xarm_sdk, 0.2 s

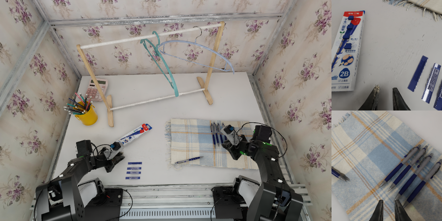R 215 -274 82, 48 49 -73, 69 -72 -4, 17. L 184 229 32, 42 -65 -63, -84 -55 1, 21. Camera -129 -7 923, 54 1 -84, -1 -100 -2
right.set_servo_cartesian([215.2, -274.4, 81.9, -177.2, -43.0, 41.8])
right.set_gripper_position(158)
left.set_servo_cartesian([183.6, 228.9, 32.1, 178.9, -51.0, -55.8])
left.set_gripper_position(191)

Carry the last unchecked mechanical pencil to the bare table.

right.set_servo_cartesian([187.7, -215.1, 80.2, -177.7, -48.3, 75.3])
right.set_gripper_position(244)
left.set_servo_cartesian([183.4, 228.8, 32.0, 178.9, -51.0, -55.9])
left.set_gripper_position(201)
